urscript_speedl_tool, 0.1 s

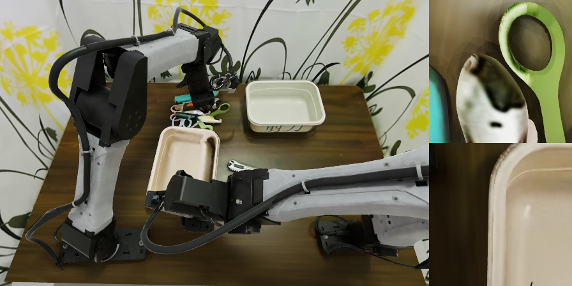R -60 536 91, -48 87 12, 9 -8 99, 36. L -27 573 423, 11 99 2, 24 -1 -97, 44. Camera 596, 1 90 44, 100 -1 0

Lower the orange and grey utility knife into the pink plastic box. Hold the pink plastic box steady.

speedl(in_tool([0.000, 0.000, 0.000, 0.00, 0.00, 0.00]), a=5) # right
rq_move(155) # right
speedl(in_tool([0.000, 0.000, 0.000, 0.00, 0.00, 0.00]), a=5) # left
rq_move(138) # left
